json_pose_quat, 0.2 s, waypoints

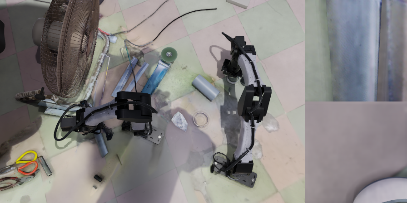R 432 -41 23, 0 -2 -100, 6 -100 2, 15. L -84 441 39, 12 11 -99, 73 -68 1, 58. Camera -189 85 1258, 26 12 -96, 42 -91 0
{"right": {"position": [0.432, -0.041, 0.023], "rotation": [0.008, 0.999, 0.030, -0.002], "gripper": 0.015}, "left": {"position": [-0.084, 0.441, 0.039], "rotation": [0.028, -0.914, -0.397, -0.078], "gripper": 0.058}}

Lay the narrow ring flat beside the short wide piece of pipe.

{"right": {"position": [0.432, -0.041, 0.025], "rotation": [0.003, 1.000, 0.029, -0.001], "gripper": 0.028}, "left": {"rotation": [0.028, -0.915, -0.394, -0.076]}}
